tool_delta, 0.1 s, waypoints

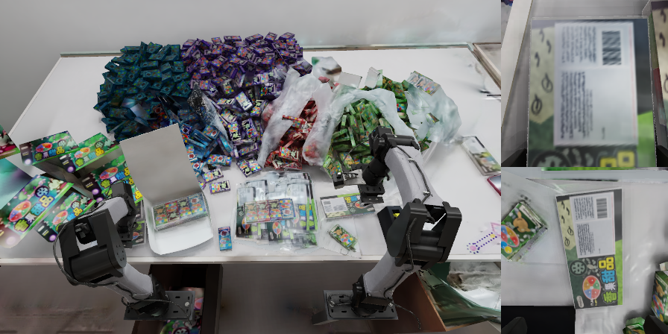R 341 777 414, -8 100 -1, -2 1 100, 91. L -489 900 314, -48 87 -11, -20 1 98, 91. Camera 917, -2 83 56, 100 3 0

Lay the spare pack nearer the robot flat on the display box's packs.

R500499500500500500501 L499500499499500500499
